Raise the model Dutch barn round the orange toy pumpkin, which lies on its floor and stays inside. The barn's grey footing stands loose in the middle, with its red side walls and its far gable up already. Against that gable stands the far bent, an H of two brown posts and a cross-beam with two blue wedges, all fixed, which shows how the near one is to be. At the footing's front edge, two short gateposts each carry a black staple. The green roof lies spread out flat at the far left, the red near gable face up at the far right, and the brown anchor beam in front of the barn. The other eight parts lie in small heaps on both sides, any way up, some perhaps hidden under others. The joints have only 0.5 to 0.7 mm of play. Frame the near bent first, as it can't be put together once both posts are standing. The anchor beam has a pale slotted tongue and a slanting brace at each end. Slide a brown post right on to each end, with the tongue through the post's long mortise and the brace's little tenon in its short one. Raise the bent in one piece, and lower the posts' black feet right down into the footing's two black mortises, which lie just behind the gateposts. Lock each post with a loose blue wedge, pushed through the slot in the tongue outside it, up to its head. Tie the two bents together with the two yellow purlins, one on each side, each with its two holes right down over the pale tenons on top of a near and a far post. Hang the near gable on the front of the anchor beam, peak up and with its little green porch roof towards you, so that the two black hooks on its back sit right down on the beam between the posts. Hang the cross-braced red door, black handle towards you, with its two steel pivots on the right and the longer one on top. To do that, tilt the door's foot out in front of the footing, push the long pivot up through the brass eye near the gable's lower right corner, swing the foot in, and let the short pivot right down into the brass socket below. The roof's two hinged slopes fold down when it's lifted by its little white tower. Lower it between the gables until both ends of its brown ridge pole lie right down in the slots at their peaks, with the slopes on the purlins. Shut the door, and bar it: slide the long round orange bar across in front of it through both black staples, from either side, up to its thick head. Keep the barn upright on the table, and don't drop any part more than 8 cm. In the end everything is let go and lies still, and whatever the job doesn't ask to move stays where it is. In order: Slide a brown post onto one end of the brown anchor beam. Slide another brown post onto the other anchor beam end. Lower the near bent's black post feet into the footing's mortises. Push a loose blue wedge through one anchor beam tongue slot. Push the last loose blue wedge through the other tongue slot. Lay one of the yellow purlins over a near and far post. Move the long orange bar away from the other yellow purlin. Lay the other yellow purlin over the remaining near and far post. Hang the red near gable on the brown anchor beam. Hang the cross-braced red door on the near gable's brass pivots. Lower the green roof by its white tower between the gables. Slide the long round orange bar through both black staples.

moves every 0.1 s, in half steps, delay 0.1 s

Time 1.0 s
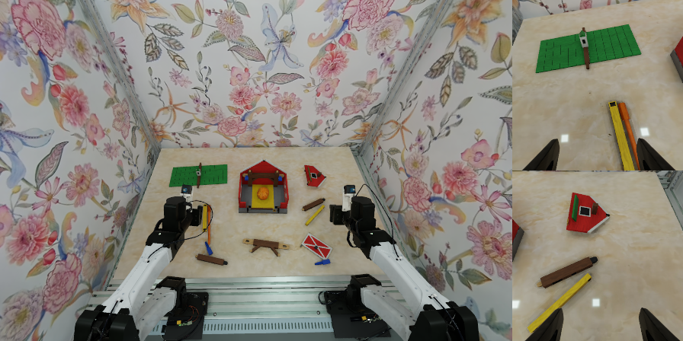C549 R583685364500562578600498501063 L437684360494561579599512499062

R471446422457506499490 L529452424456486492490
R468428425460506499493 L530434425461484492493
R475442429463508499492 L525446428463484493492
R477458433462506498495 L522462431462484495495
R483472441464506498494 L514476440462486498494
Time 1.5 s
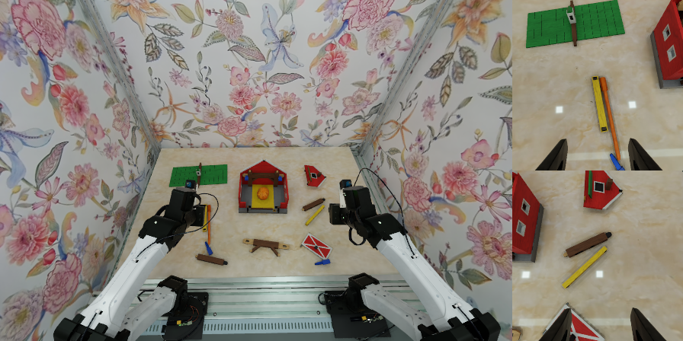C549 R574672354498577564600500503049 L445672350497576565600506499048

R486470450470506497500 L512476448467488497500
R491472459477506498495 L508476456474490498495
R491474465483504498500 L509478460477490498500
R494478471486504498500 L508480467482492500500
R493478475489504498500 L507482471484492499500
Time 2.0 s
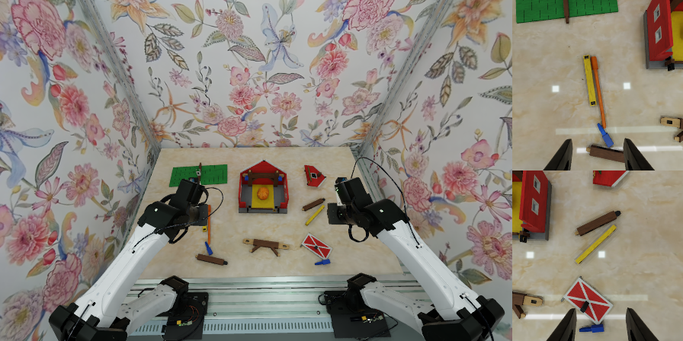C549 R569666347498586551600501504042 L450666344497585552600503501041

R495480479489504498500 L503486476487494499500
R495480482491502498500 L503486479489494501500
R499482483491502498500 L503486481490494499500
R499482483493502499500 L503486481490496499500
R498482485493502499495 L502488483490496499495
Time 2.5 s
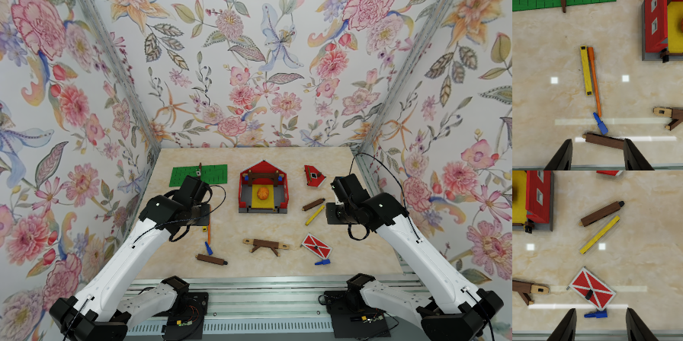C549 R567664345498589545600501503042 L452664341497588547600502502041

R495484485493502499495 L503488481490496499495
R494484486 L506488484490498499500
R494484489497500500500 L508486485493498499500
R497484492 L505488488
R498488493 L502492491
